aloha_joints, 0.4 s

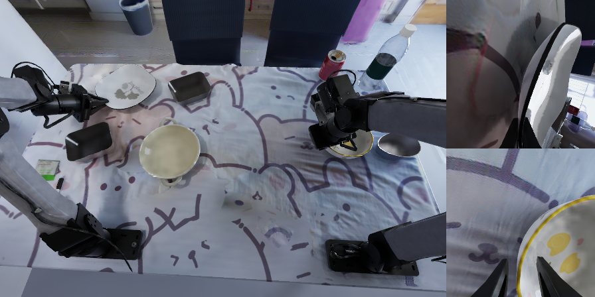R joints 18 93 51 -33 13 -1, 313 -261 35, 31 -12 -94, 27 -94 21, 34. L joints 31 119 71 -18 47 -31, 431 442 36, 59 -50 -63, 48 -40 78, 5. Camera -32 5 617, 46 5 -89, 5 -100 -3
[0.532, 2.071, 1.237, -0.321, 0.827, -0.533, 0.06, 0.320, 1.616, 0.896, -0.572, 0.226, -0.019, 0.37]

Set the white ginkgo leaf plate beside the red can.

[0.534, 2.043, 1.257, -0.324, 0.832, -0.533, 0.00, 0.319, 1.601, 0.915, -0.607, 0.211, -0.019, 0.37]
